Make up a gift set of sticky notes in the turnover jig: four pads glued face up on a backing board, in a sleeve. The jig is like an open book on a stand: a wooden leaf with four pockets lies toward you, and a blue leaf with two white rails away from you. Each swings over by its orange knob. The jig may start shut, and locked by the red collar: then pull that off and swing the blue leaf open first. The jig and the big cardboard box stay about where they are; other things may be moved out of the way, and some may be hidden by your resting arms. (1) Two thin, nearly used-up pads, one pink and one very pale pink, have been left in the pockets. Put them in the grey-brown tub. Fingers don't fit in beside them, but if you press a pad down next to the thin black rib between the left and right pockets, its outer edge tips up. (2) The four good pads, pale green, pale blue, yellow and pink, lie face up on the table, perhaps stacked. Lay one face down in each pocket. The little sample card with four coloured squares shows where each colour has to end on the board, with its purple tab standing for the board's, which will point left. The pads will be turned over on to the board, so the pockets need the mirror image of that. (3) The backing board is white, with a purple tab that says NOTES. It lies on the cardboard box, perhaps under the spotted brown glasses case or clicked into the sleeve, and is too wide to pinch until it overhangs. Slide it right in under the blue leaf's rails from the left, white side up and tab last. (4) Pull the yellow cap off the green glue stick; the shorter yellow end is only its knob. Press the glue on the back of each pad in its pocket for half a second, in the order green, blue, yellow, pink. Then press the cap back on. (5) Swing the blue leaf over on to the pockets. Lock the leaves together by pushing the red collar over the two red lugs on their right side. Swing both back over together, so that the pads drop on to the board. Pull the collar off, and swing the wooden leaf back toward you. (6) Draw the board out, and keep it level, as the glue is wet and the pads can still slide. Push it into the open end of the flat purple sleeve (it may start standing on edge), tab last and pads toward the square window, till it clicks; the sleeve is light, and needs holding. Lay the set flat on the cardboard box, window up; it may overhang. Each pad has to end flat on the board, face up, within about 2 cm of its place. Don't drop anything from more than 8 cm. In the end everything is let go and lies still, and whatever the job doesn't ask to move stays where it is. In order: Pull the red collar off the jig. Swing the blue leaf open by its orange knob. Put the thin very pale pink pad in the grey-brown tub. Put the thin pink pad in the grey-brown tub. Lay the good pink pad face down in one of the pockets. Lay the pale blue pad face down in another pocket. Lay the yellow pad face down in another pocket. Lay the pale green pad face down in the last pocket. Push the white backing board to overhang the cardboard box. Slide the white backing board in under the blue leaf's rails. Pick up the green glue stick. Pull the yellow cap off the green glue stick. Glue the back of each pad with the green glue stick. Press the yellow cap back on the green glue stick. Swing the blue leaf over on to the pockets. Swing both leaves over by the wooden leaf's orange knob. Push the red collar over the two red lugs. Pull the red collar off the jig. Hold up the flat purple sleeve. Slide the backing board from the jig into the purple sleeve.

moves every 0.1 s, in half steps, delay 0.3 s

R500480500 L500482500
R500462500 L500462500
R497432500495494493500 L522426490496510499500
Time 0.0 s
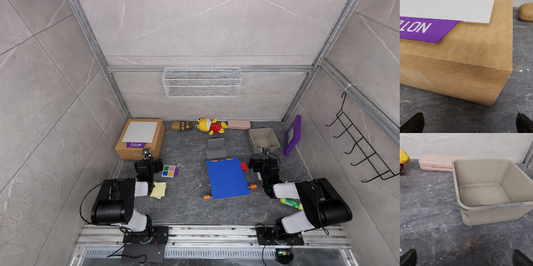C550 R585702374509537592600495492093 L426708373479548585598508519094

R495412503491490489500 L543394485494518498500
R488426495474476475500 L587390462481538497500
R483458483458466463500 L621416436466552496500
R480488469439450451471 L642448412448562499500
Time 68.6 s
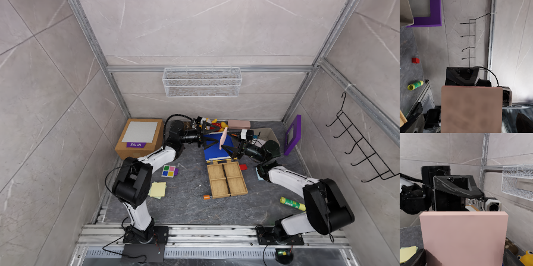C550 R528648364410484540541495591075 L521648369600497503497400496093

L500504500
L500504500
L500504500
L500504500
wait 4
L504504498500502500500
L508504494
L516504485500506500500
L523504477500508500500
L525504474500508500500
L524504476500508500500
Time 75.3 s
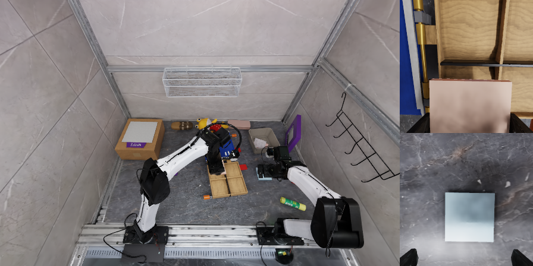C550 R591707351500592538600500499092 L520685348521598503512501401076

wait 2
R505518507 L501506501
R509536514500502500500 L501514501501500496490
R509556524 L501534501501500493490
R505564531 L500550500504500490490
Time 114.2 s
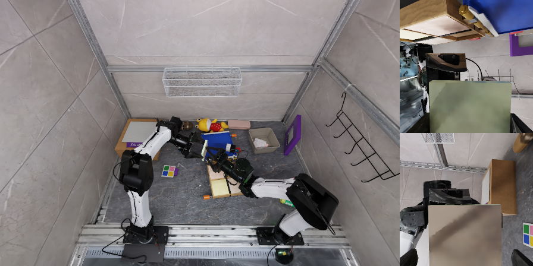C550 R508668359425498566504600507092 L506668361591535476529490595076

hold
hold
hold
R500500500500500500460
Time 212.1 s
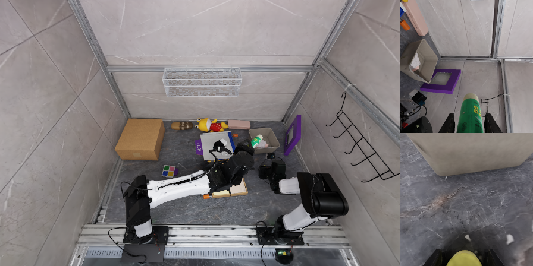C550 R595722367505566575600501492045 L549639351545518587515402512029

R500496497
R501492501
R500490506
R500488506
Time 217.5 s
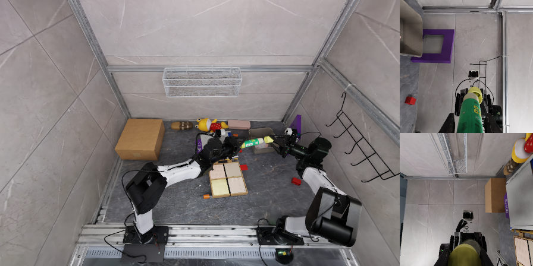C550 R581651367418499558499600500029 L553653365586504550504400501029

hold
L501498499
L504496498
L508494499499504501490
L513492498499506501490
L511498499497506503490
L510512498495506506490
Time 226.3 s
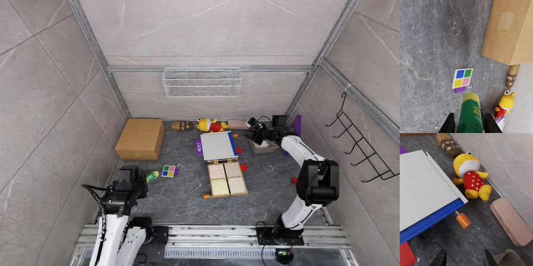C550 R565678399440556557550471582036 L431679328487581557484441579029

R495562509505452440500 L388536425416438490490
R502552494498470460500 L411544435427450489490
R508540491493482475500 L431554442438460488490
R508534491492492485500 L467546452458478493490
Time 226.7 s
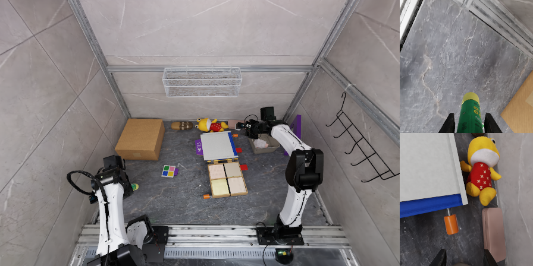C550 R561684407449571549508448585036 L410687320474596514449474582029

R505528494492496491500 L485534465471488496490
R504528496491500495500 L498520475480494498490
R501526496490500496500 L505516473480496496490
R501524496491500498500 L507514471480498493490
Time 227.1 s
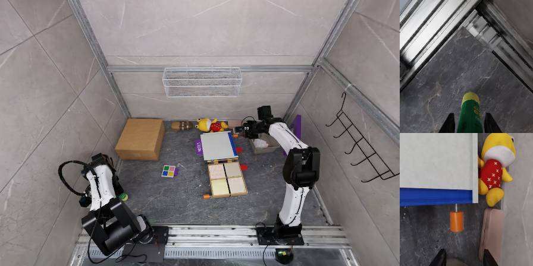C550 R561686406453576545493446584036 L398695316479597486433496574029

R500514497494500498500 L510514471480498493490
R499504499 L511514470478498491490
L511514470478498491490
L512510471480500493490
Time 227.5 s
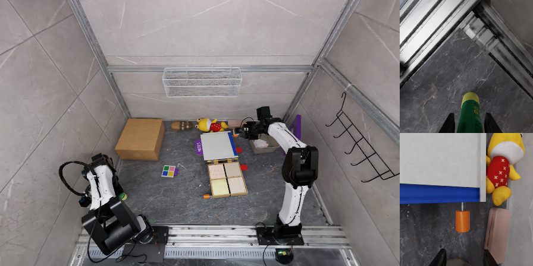C550 R562689406454578543492449586036 L397695316478597487432494573029

L511504475486500495490
L509500481490500496490
L506500490494500498490
L504500496
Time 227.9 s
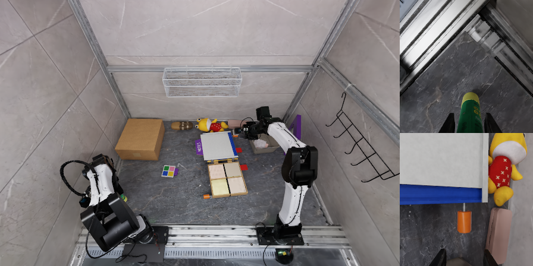C550 R561689406455579542492450586036 L397697314480596481431500573029

hold
hold
hold
hold
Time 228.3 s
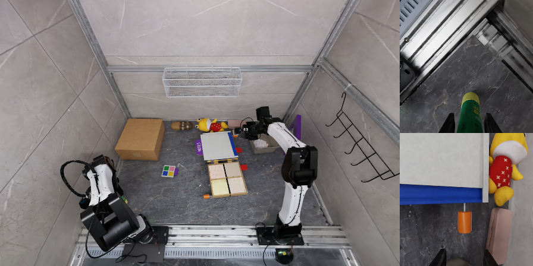C550 R561689406455579541491450586036 L398697312481595477431503572029

hold
R496508504 L497506503
R492516509 L497512503
R480536520 L499524504
R469550529 L498530506
R465552533 L496528507
R470546534 L494522510
R482524529506504502500 L492518512504500504490
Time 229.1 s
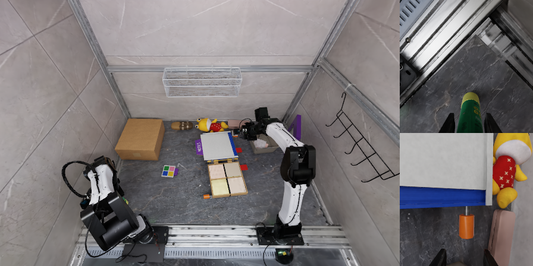C550 R561692406455579541491451586036 L399698311482595476431505572029

R491506522506504502500 L492516512504500504490
R497496516506504502500 L494516510
R498492511 L493514507
R499494510 L493514507
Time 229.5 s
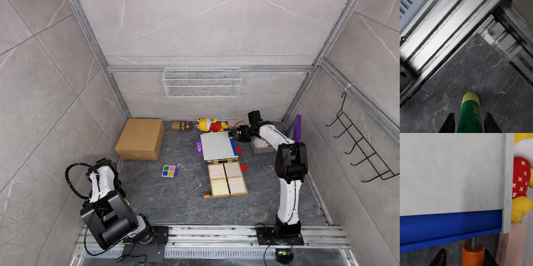C550 R555702410455580539490452587036 L399703311482595475431506572029

R499496507 L493514507
R499496507501502501463 L493514507
R499496507501502501463 L493514507
R499500501500502500482 L493514507
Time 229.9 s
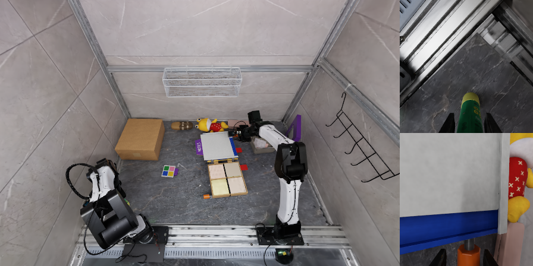C550 R555701411455579540490451586036 L399703311482595475431506572029

R500500500499502501482 L495514509
R500500500500502500482 L495514509
L493514507
L493514507
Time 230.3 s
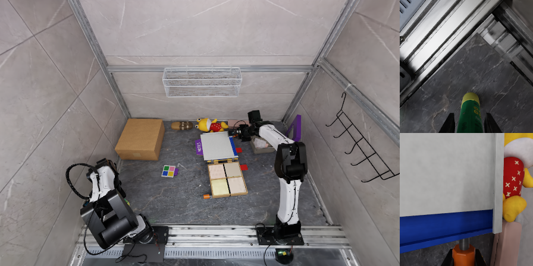C550 R555701412455579541491450586019 L399703311482595475431506572029

L493514507
L495514509
L493514507
L493514507
L493514507
L493514507
L493514507
L495514509
L495514509
L495514509
L495512506
L495510506
L496508504
L496506504
L495506506503500503532
L496506507503500503532
L496506507503500503527
L498504506
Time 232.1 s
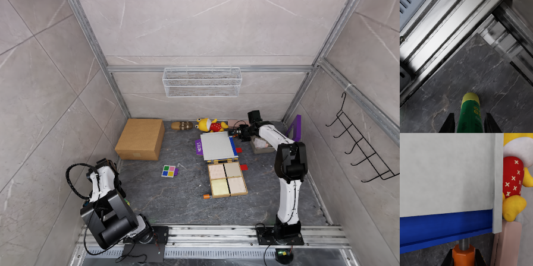C550 R555701412455579542491450586019 L399703311482595475431506572031

L499492507
L501482508
L507452514
L510424519
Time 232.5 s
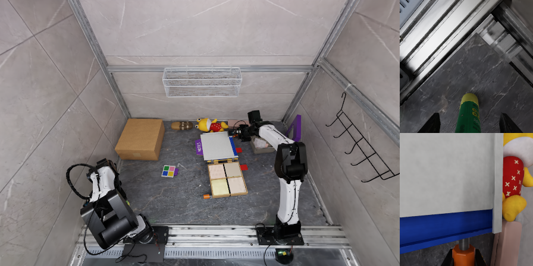C550 R555701412455579542491450586019 L399704311481595476431505572060

L518410524501506499500
L528412520497510495500
L551442524495536485500
L567468533493558478500
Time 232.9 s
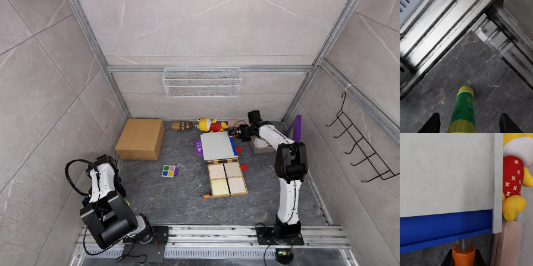C550 R555701412455579542491450586019 L399697315479595478432502573060

L582492543494580471500
L584498556495594466500
L585500564499600467460
L585500570502604467460
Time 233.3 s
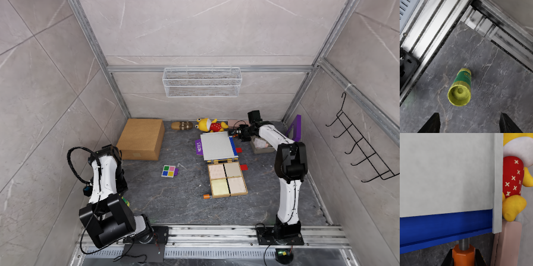C550 R555701412455579542491450586019 L405689320478596481447505585060

L585500573504606469460
L583500579508608470480
L583500581510608471495
L584498583512610471500
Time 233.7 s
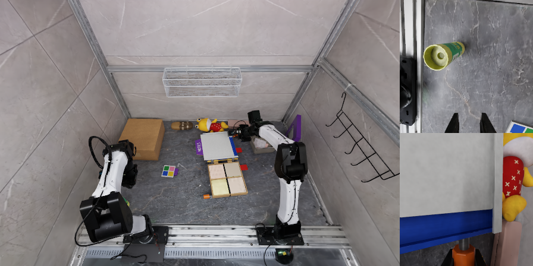C550 R555701412455579542491450586019 L418690328484598486495514599013

L586498584514610472500
L586496584515610474500
L587496585517612475500
L587496585518612476500
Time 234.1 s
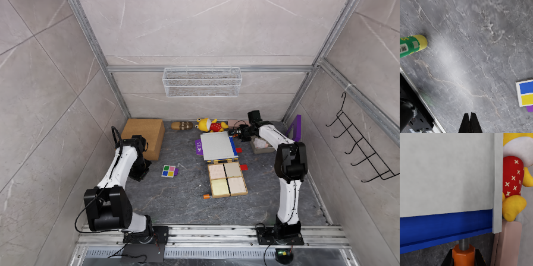C550 R555701412455579542491450586019 L429692338490599493548511587000

L589496587520614475500
L590494585521614476500
L592492587523614477500
L593492585524614476500
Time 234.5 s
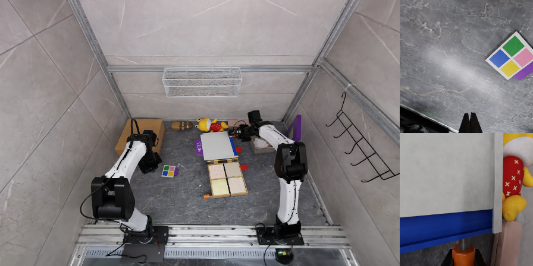C550 R555701412455579542491450586019 L441694348498600498586503550000

L594492584527616476500
L594492584527616476500
L596490582530616476500
L597490583530616476500
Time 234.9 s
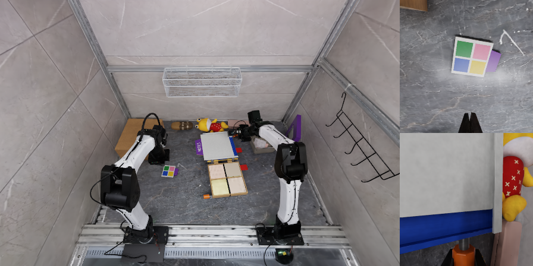C550 R555701412455579542491450586019 L451695357505600501600495505000

L597490581533616475500
L598490579533616475500
L599488575534616474500
L601488573535616472500
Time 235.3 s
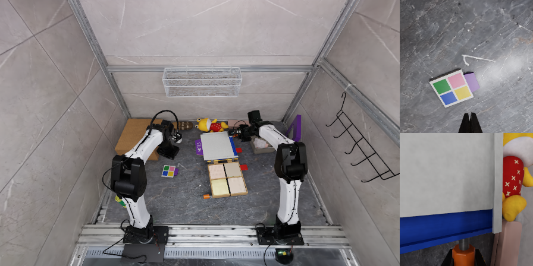C550 R555701412455579542491450586019 L463697369515599504584489447000

L596492564532604473500
L594494554528592474500
L584502535521566479500
L579506522514544481500
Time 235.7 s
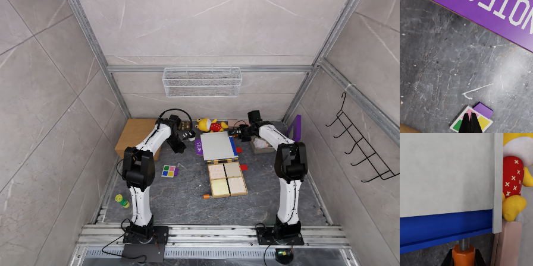C550 R555701412455579542491450586019 L475698381525597505545493411000

L566502510507526483500
L559494515507516483500
L549488517507510483500
L546484517506508484500
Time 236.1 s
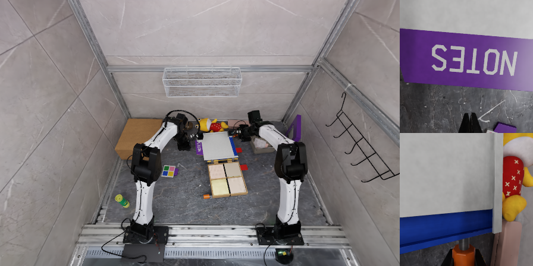C550 R555701412455579542491450586019 L484701385529596503516498401000

L546484517506506484500
L548484516503506484500
L545488510503506484500
L545488510502504486500
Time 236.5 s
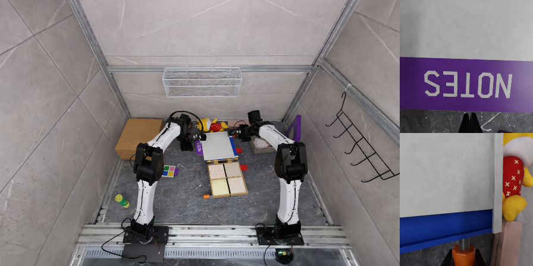C550 R555701412455579542491450586019 L488702386530595503512499401000

L539488508502502486500
L537488509502502486500
L532488509502502486500
L530488511502502486500
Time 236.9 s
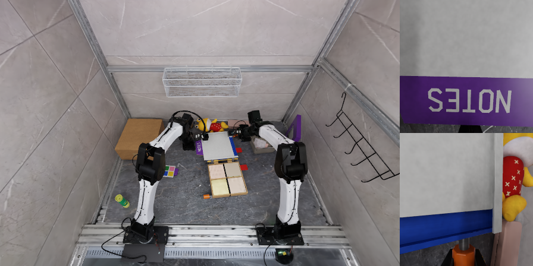C550 R555701412455579542491450586019 L491702386531595503511500401000

L529488510502504486500
L529488510502504486500
L529488510502504486500
L529488510502504486500
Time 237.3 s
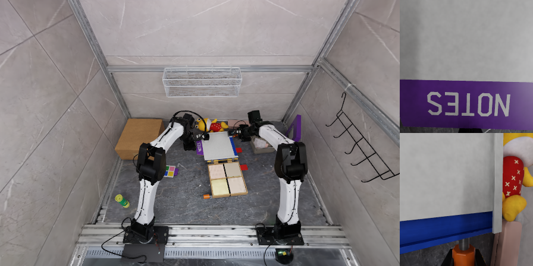C550 R555701412455579542491450586019 L492702386531595503511500401000

L524488506501504487500
L519492503501502490500
L511494502501502493500
L506498502
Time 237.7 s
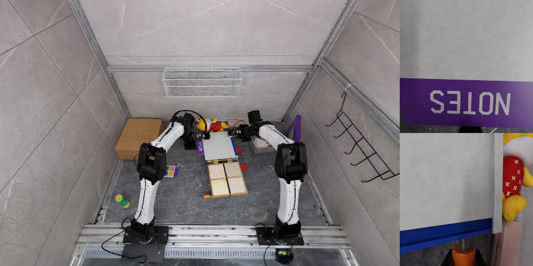C550 R555701412455579542491450586019 L493701387533594503511500401000

hold
hold
hold
L486500501
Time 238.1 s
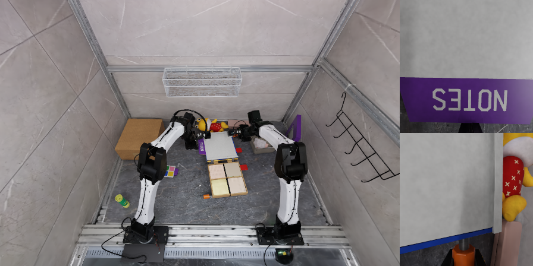C550 R555701412455579542491450586019 L495701387537593503510500400000

L473500497
L437498492
L406494486
L371470477503500503500
L358440470510502504500
L378416445514506505500
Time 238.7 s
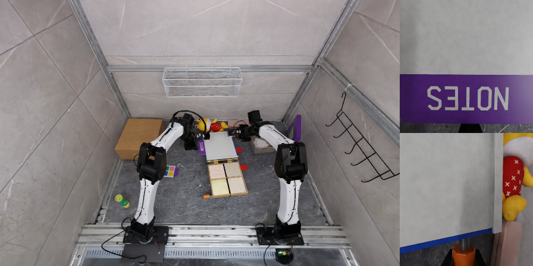C550 R555701412455579542491450586019 L492703387537593501509497400000

L400410420516512506500
R500492500 L435410384518516510500
R499484501 L458410361519516514500
R499462499 L475412344524516516536
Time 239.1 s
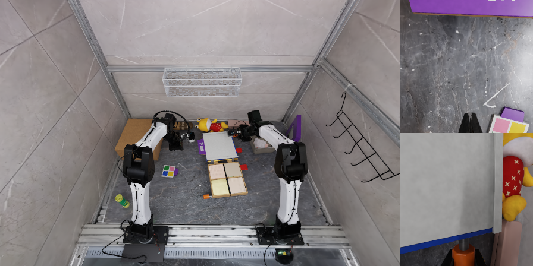C550 R555701412455579542491450586019 L471698384537593505512501401000

R500440497 L482412342527514518536
R501408490 L489424338531512517523
R502384483 L492436338532510515500
R504364466 L504458335534508506500
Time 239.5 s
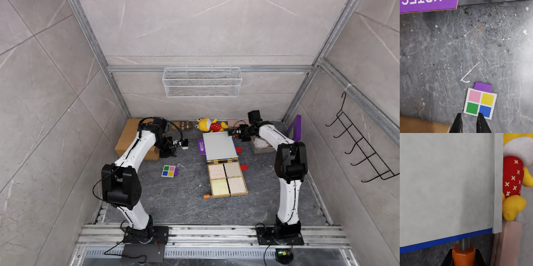C550 R555700412455579542491450586019 L467683364536593513505512401025

R505348449 L516472340537504501500
R507340429 L539510356538500488500
R509342409 L558534380540494476500
R510360392 L576568426536486465500
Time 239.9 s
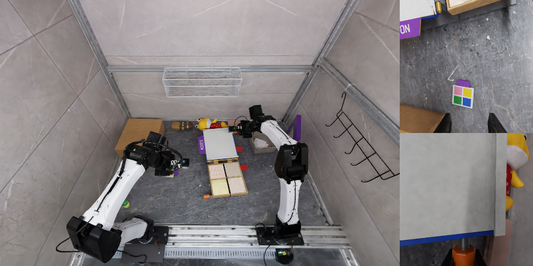C550 R555692411455580540491451587019 L470671340536590526494530405036

R511378382 L591578466533476454500
R512402372 L597578508527468449500
R513418365494498500490 L599562527523468440500
R514438360494498500490 L582520543522468442500
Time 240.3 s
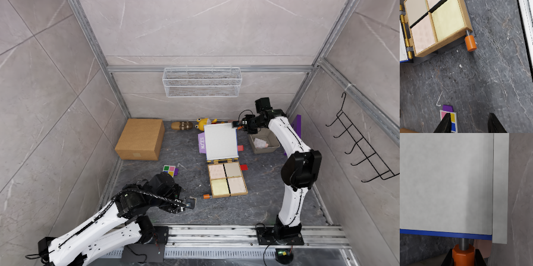C550 R556671401455578543492448585019 L482680309552579533480548414036

R514456355492498501490 L566492543518474449500
R515476353492498501490 L545466540515478459500
R514490352490498499490 L527462532514484469500
R514510355489498501490 L512470526511486478500
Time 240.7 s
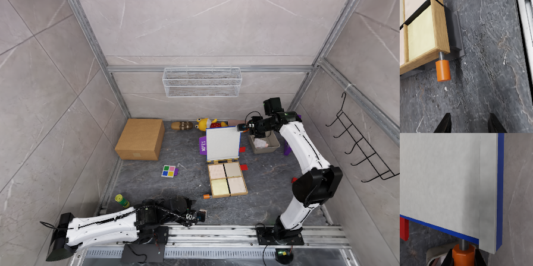C550 R558659384455577545492447584019 L494698307560570539492554416036

R514526357489498501490 L501482520509488487500
R513544365489498501490 L497488519508488491500
R512558372489498501490 L494492519507488493500
R510572386489498501490 L494492516505490494500
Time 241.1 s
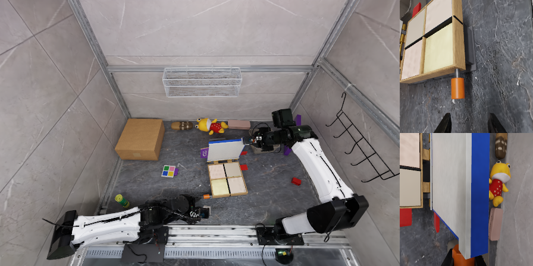C550 R560656363455577545492446584019 L499695309566562543501556417036

R509582396490498499490 L495494512504492496500
R507590413492500501490 L498494506503496497500
R506594427
R504592450
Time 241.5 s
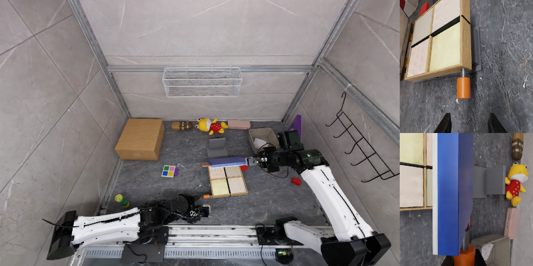C550 R562665343455578543492448585019 L499694310566559547505558419036

R502584464506500502490
R500562482509500502490
R499544492509500502490
R498530496506500502490
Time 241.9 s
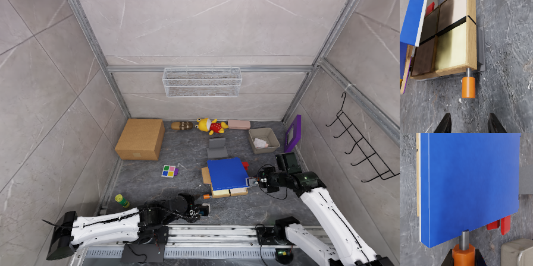C550 R563684329456581538491453588019 L499694311566558548507559420036

R499526499
R499516499
R499508501
R499502501
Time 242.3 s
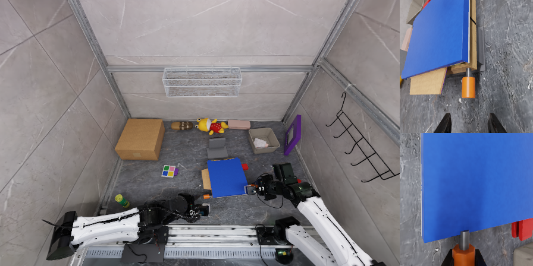C550 R563694327455580540491452587019 L499694311566558548507559420036

R499502501
R499500501501498501517
R500500500501498501517
R499500499501498501515
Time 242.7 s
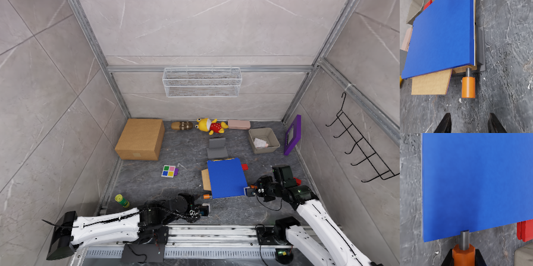C550 R563696327455579542491450586019 L499694311566558548507559420036

R499496499
R504484493
R509474487
R525452474497502503500
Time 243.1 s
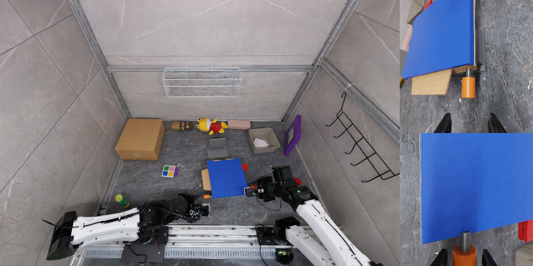C550 R564697327456579542492449586034 L499694311566558548507559420036

R538434467496504504500
R556444472491524508500
R565476475481542512500
R574510483473562519500
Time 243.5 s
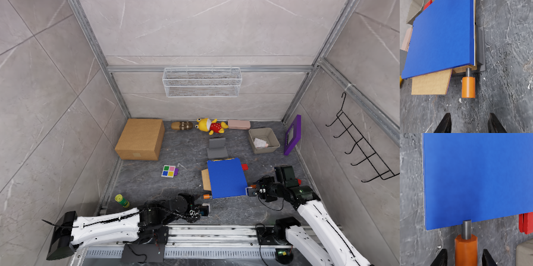C550 R567694327458580543494450586034 L499694311566558548507559420036

R579522492472576523500
R582528503473584527535
R584536508473590530535
R589536514476594530518
